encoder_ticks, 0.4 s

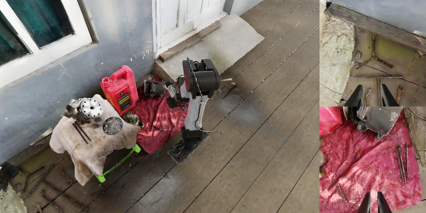R joints -37 101 22 16 -14 -21, 255 -432 152, 50 -6 -86, -20 -98 -5, 12. L joints 11 120 66 -7 -4 -8, 449 408 181, 45 17 -88, 34 -94 -1, 29. Camera -120 -17 1014, 39 -34 -85, -66 -75 -1
1627,3193,2301,2227,1889,1804,12,2175,3418,2804,1969,2000,1955,29

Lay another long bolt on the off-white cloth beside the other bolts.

1536,3425,2381,2483,1809,1739,11,2175,3418,2804,1969,2000,1955,30
